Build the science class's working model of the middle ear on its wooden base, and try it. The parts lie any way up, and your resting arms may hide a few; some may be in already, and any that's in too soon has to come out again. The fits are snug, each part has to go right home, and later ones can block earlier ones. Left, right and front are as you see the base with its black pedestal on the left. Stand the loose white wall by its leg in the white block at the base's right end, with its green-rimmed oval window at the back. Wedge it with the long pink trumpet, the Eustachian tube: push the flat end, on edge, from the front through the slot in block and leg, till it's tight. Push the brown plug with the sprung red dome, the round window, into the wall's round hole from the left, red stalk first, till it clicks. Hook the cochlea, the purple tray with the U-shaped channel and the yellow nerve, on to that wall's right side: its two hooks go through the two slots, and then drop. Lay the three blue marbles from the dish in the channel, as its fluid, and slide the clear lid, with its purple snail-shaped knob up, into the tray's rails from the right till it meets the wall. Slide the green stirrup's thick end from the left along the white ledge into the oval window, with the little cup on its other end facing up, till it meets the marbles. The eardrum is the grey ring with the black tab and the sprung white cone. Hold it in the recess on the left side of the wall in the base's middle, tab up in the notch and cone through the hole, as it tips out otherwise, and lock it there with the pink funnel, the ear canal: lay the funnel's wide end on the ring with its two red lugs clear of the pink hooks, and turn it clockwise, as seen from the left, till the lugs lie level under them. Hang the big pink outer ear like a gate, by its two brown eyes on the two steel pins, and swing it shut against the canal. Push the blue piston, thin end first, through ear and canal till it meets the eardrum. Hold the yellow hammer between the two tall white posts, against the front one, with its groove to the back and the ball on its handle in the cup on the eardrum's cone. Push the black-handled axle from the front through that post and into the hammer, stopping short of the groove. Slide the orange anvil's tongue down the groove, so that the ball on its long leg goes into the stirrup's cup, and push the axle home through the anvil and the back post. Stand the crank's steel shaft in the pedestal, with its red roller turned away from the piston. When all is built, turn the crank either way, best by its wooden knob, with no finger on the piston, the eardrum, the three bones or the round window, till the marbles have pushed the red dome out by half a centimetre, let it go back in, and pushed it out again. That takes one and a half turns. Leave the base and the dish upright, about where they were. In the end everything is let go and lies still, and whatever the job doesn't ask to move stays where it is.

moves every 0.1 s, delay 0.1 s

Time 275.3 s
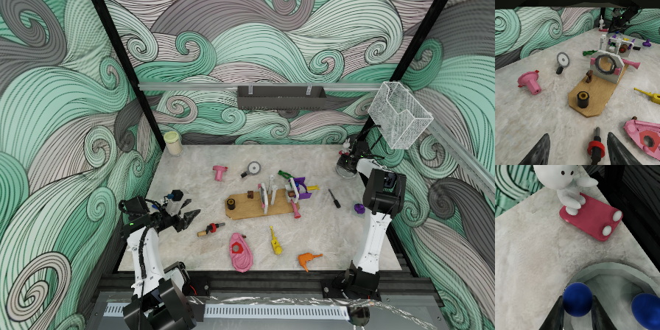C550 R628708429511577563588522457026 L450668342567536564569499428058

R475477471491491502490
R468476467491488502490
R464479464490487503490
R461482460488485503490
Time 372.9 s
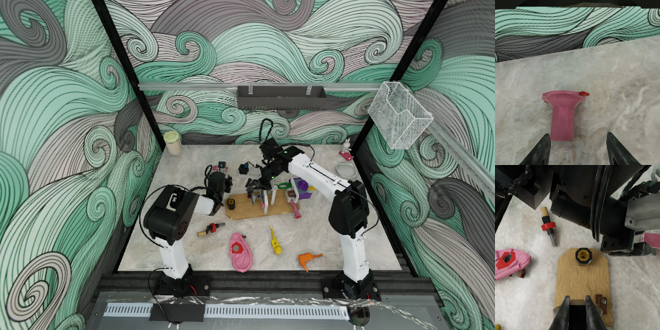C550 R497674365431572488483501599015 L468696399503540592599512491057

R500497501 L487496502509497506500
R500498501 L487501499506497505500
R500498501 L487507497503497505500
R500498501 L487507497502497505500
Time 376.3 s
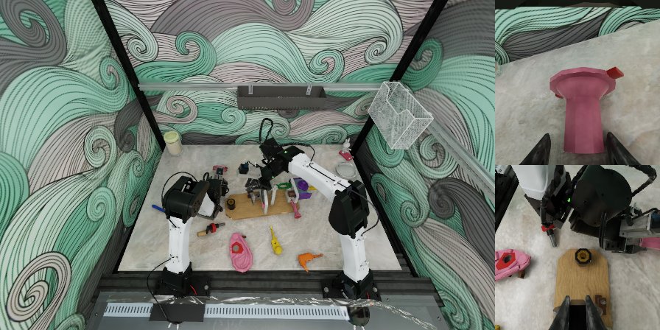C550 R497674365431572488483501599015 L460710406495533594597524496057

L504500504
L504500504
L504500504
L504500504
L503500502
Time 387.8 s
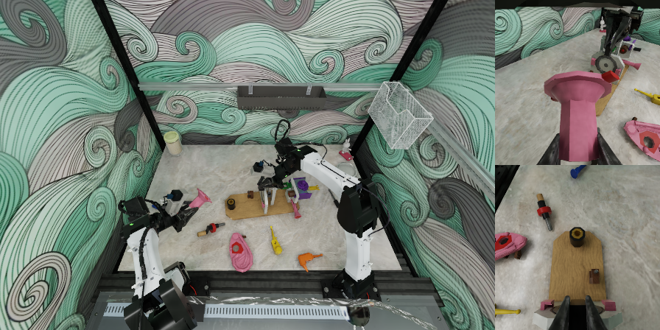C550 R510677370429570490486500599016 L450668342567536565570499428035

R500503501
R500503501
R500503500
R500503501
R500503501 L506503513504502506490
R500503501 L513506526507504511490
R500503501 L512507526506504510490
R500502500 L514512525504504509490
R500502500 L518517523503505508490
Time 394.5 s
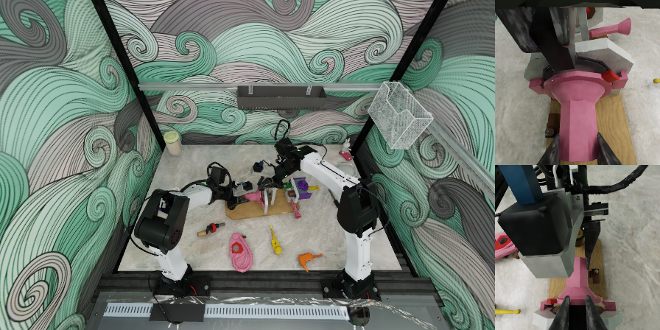C550 R510677370429570490486500599016 L500696368577560521513518402035

R501505500 L503499501
R501505500 L504500501
R501505500 L503500501
R501504500 L502500501
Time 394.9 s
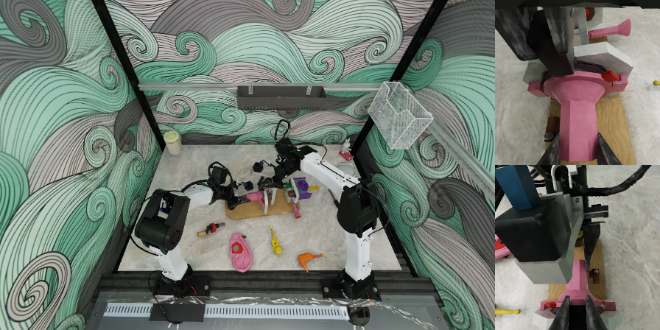C550 R510677370429570490486500599016 L501696368577560521513518402035

R501505500
R501505500
R501505500
R501504500
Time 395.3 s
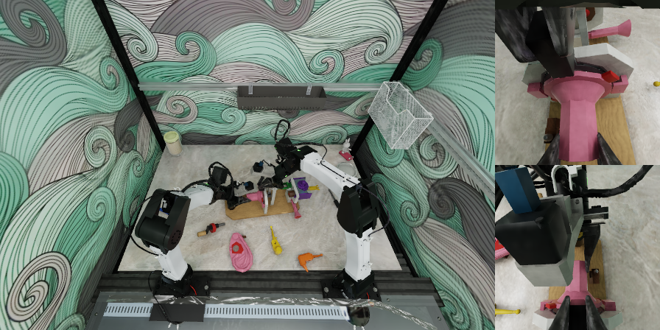C550 R510677370429570490486500599016 L501696368577560521514517402035

R501504500
R501505500
R501504500
R501504500
R501504500
R501505500
R501505500
R501505500 L500500500
R501504500 L501500500
R501505500 L502500501
R501504500 L503500501
R501504500 L504499501
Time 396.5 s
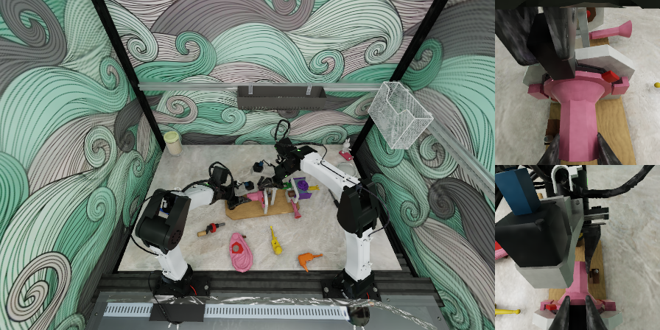C550 R510677370429570490486500599016 L502696368577560522514517402035

R501505500 L505498501
R501504500 L505497502501501499490
R501505500 L505498501
R501505500 L504498501
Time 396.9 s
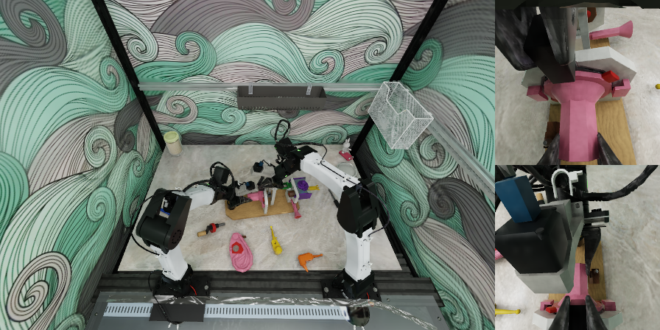C550 R510677370429570490486500599016 L502696369577560522514517403035

R501504500 L504498500
R501504500 L504498500
R501505500 L504499500
R501505500 L504499500
R501504500 L503499500
R501504500 L503499500
R501505500 L503499500
R501505500 L503499500
R501505500 L503499500
R501504500 L503499500
R501504500 L503499500
R501504500 L503499500
R501505500 L502499500
R501505500 L503499500
R501505500 L503496504509500500490
R501505500 L504492509518499500490
R501504500 L504492509524499501490
R501505500 L503491509529499502490
R501505500 L503492507528499503490
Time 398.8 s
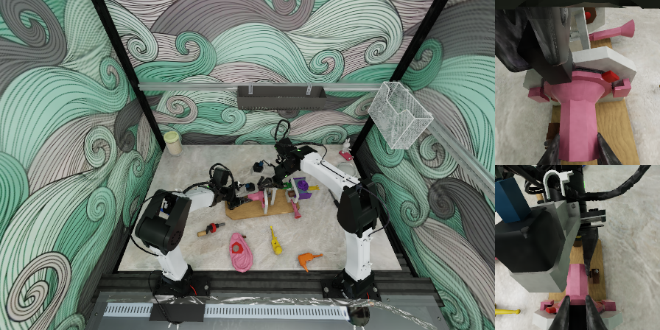C550 R510677370429570490486500599016 L503696369577558528514527405035

R501505500 L503494505525499503490
R501504500 L503494504521499503490
R501504500 L502496503516500504490
R501504500 L501499502512500504490
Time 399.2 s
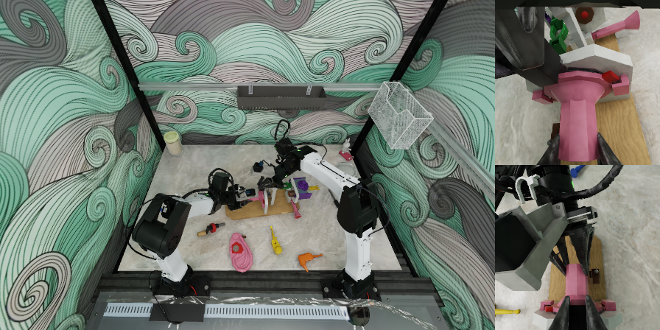C550 R510677370429570490486500599016 L503696369576554535514539409035

R501504500 L501499502511500503490
R502505500 L501499502511499503490
R501504500 L501499501511499503490
R501504500 L501499501511499503490
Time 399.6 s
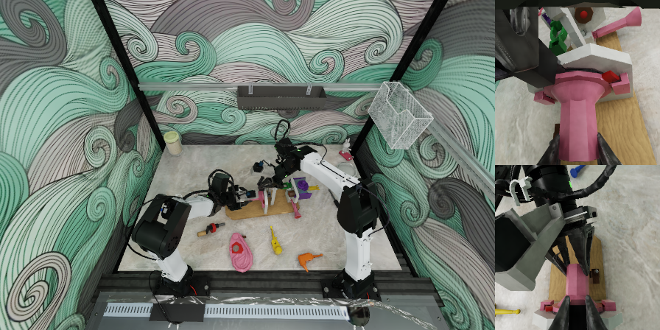C550 R510677370429570490486500599016 L503696369576553538513544411035

R501504500 L501499501511499503490
R501504500 L501499501511499503490
R501504500 L501499501511499503490
R501504500 L501499501511499503490
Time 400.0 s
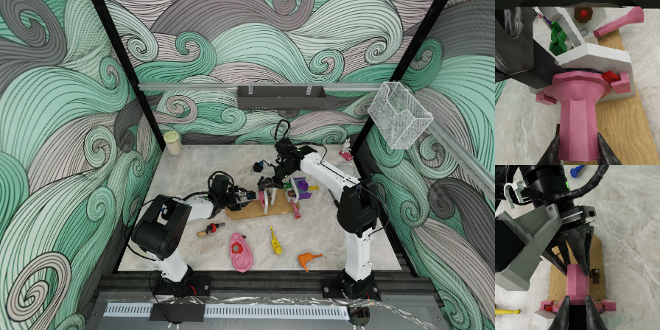C550 R510677370429570490486500599016 L503696369575552541513549414035

R501505500 L501499501510499503490
R501504500 L501499501510499503490
R501504500 L501499501510499503490
R501504500 L501499501510499503490
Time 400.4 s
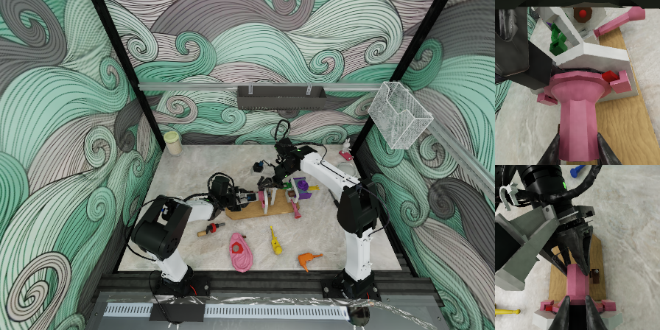C550 R510677370429570490486500599016 L503696369575550544513553416035

R501505500 L501499501510499503490
R501504500 L501499501510499503490
R501504500 L501499501510499503490
R501504500 L501499501511499503490
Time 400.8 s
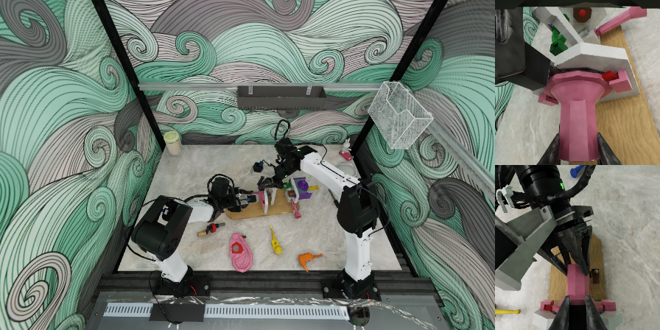C550 R510677370429570490486500599016 L503696369575549545513556418035

R501504500 L501499501511499504490
R501504500 L501499501511500504490
R501504500 L501499500510500503490
R501505499 L501499500510499503490
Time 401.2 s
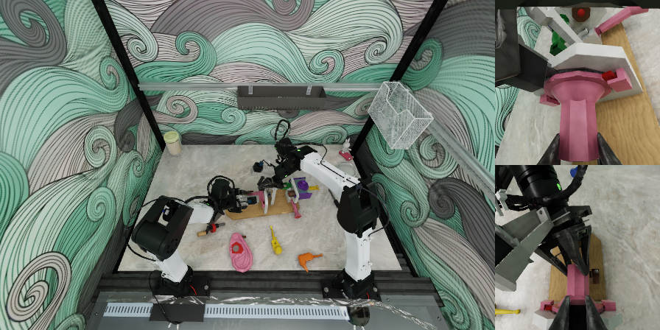C550 R510677370429570490486500599016 L503696369574547548512561422035

R501504499 L501499500510499503490
R501504500 L501499500509499502490
R501504500 L500499500509500502490
R501504500 L500499500509500502490
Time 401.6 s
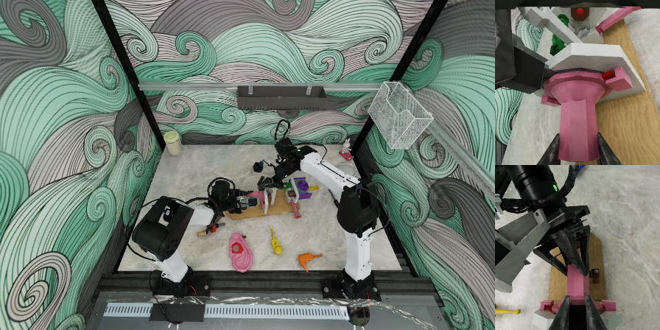C550 R510677370429570490486500599016 L503696369573545551511566425035

R501504499 L500499500509500502490
R501504500 L500499500509500502490
R501504500 L500499500509500502490
R501505499 L500499500509500502490
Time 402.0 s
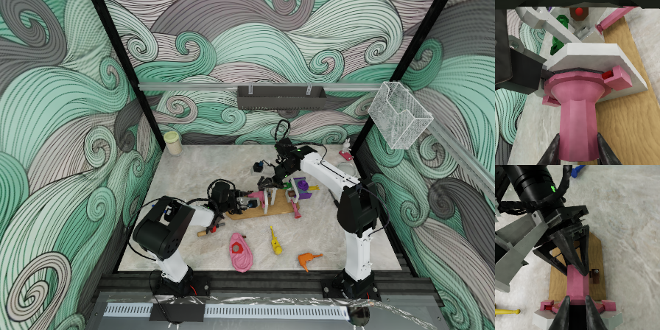C550 R510677370429570490486500599016 L503696369573544553511569428035

R501504499 L500499500509500502490
R501504499 L500499500509500502490
R501504500 L500499500509500502490
R501504500 L501499500508500502490
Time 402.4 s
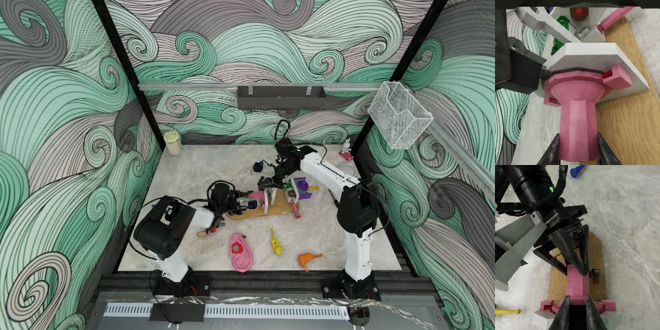C550 R510677370429570490486500599016 L503696369573542554512570430035

R501504500 L501499500507500503490
R501504500 L501499500507500503490
R501504499 L501499500507500503490
R501504500 L501499500507500503490
R501504499 L501499501507500503490
R501504500 L501499500507500503490
R501504500 L501499500507500503490
R501504500 L501499501507500503490
R501504499 L501499500507500503490
R501504499 L501499500507500503490
R501504500 L500499500507500503490
R501502500 L500500500503500502490
R500499500 L500500500500500500490
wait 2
R500499501501500500522 L500500500500500500528
R500499501501500500522 L500500500501500500528
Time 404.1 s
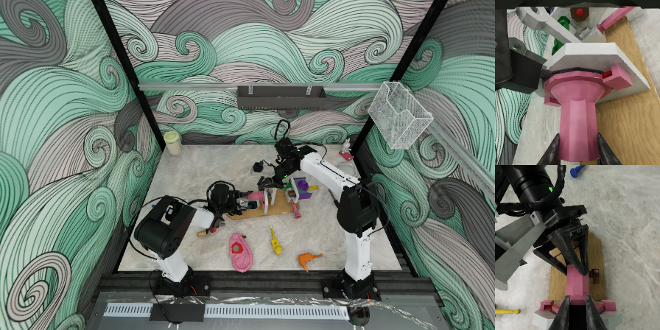C550 R510677370430571490486500599018 L503696369573541554512571430037

R499498500501500501518 L500500500500500500525
R495490496500499504500 L496502500
R496490495500498504500 L494503500
R496491495500498503500 L495503499
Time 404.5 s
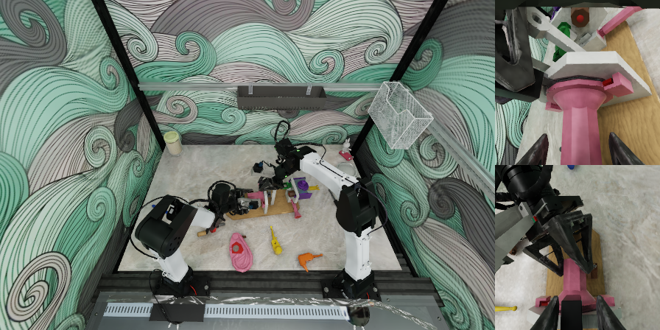C550 R511679371432572491487500599036 L504695369574540554511572431061

R497491496500498503500 L496504498
R497491496500499503500 L496503498
R496491496501499503500 L496503498
R496491497501499503500 L496503498
R497492496500499503500 L497503499
R498492497 L497501499
R498493497 L498499501
R498493498 L499498501
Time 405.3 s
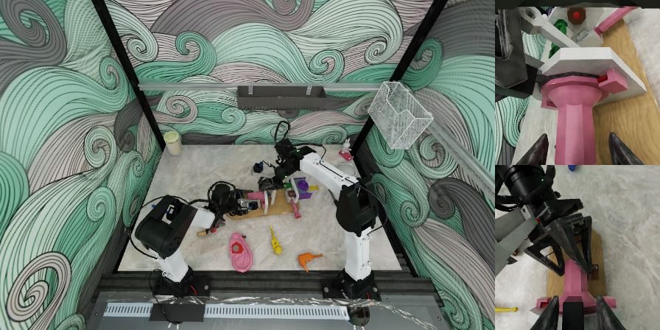C550 R511679371431572490487501599036 L504696369574542553511571430061

R499493498 L500498501
R499493500 L500498501
R499493500
R499494501
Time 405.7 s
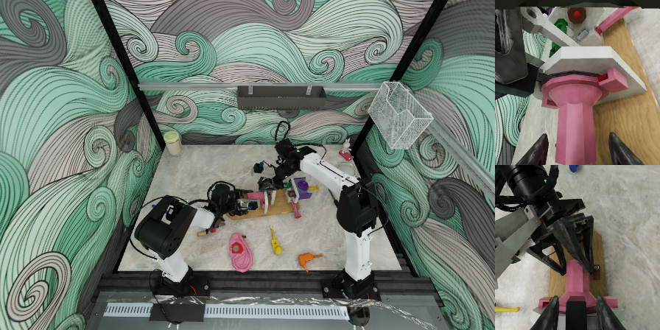C550 R511679370431571490486501599036 L503696369574541553511571430061

R499496501
R499498501
R499498501
R499498502
R499498502
R499498502
R499498501
R499498502
R499499502
R499498502
hold
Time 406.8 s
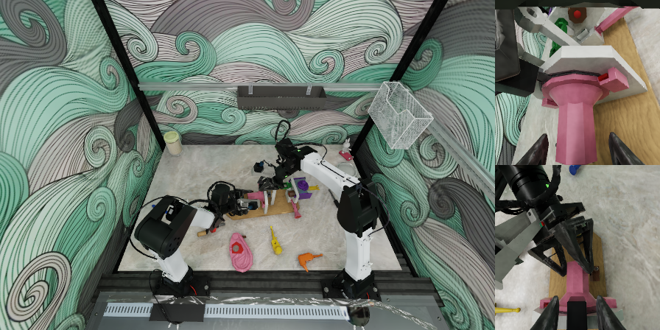C550 R511678370430571490487500599036 L503696369573542554511571430061

hold
hold
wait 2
R508495500 L492495495
R515489499499500499500 L484492489
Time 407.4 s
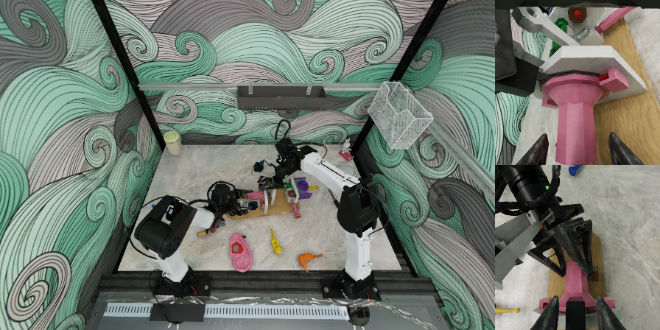C550 R511677371430571491487500599036 L503695369573541554512571430061

R522480500 L477488483
R528472503501499500500 L476489478
R518475496497502497500 L477496474491501498500
R507482487491506494500 L477504472483499494500
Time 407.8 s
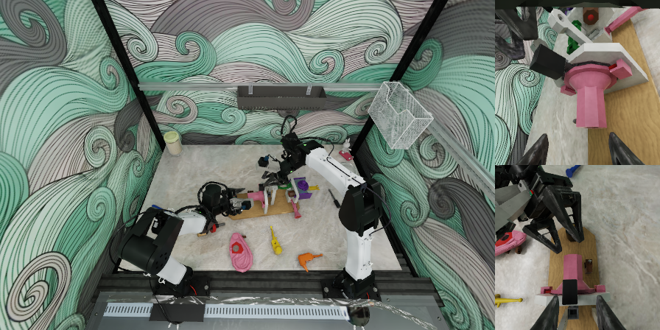C550 R517670374429570493489499599036 L494687366572537558516573433061

R498489481487509492500 L474507469477497490500
R494493479484511489500 L472507467473495487500
R490488477484515487500 L470502466473495486500
R487482476484519485500 L471500465473495485500
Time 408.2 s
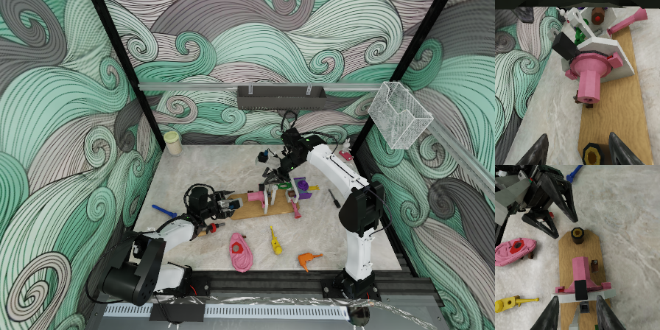C550 R514663369432573491497510599036 L483684359571538559530559425061

R492491481487516486500 L483505471477498488500
R492493479487518485500 L484507470476498488500
R493495477486521484500 L481506469475498486500
R491495475486523484513 L472498469476494484500
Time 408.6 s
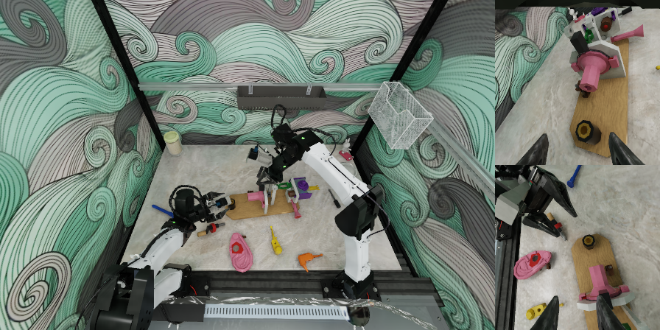C550 R508656362437577492510518598036 L476681354571538559541546421061

R490496473487524484513 L473492469477494482500
R496504481489519486507 L487497474480498486500
R500506484490520486510 L488494477481498485500
R499507484491522486509 L483488479482496484500
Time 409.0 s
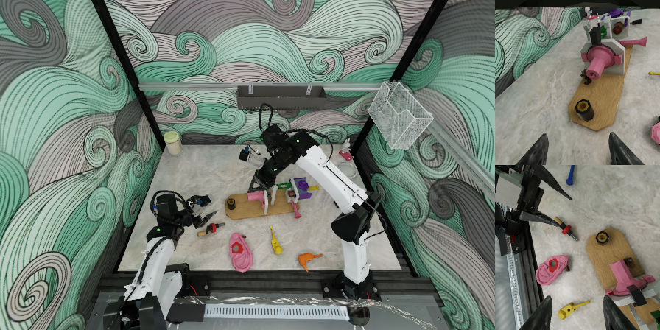C550 R502651353444582493528526592051 L465678349569538562555527421061

R501509490493518488505 L485487483486497487500
R498510485493519488509 L485484483488497487500
R498511482493521487509 L483485482488497487500
R498513479493524485514 L478483485490496488500
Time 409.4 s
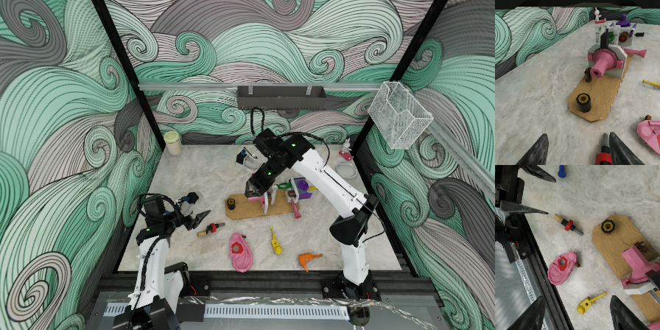C550 R500652347451587495548531582067 L455672346565538566567510427061

R497514476493525484509 L481481487493497489500
R498518477494526484513 L496489488495502491500
R499521480495528483509 L505495489497504492500
R499528482496528482513 L510498491498506494500
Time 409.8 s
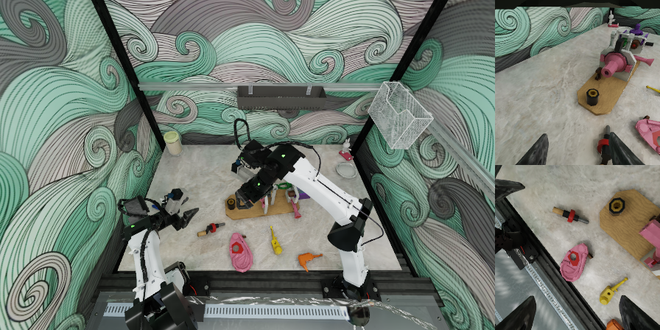C550 R496655336461592497567530568084 L448669344563538568572503431061

R500534481497528481509 L508496494499505495500
R499543482498528480507 L507495496500504496500
R498549482499528479500 L506495497500503496500
R500540492501522483500 L504495498500503497500
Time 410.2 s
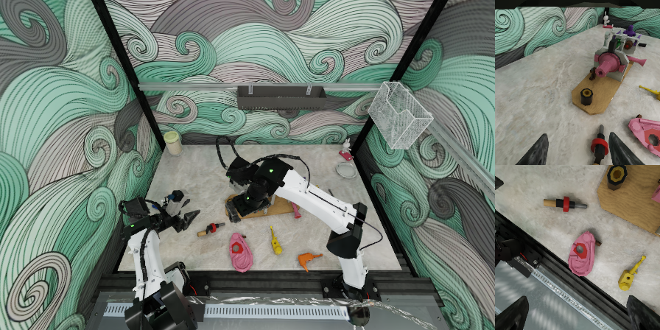C550 R494661326474596499584523549095 L449668343565537566571501429061

R499543494502519484500 L503497499500502497500
R499548492503517483500 L502498500
R499547493503515483500
R496551490504514483500
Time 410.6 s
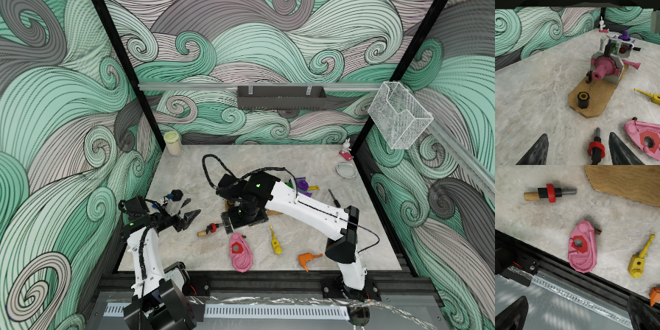C550 R492669320484599501592514536095 L450667342568535565569499428061

R497552488506513483500
R499552488506513483500
R501553488508512483500
R503551491509511484500
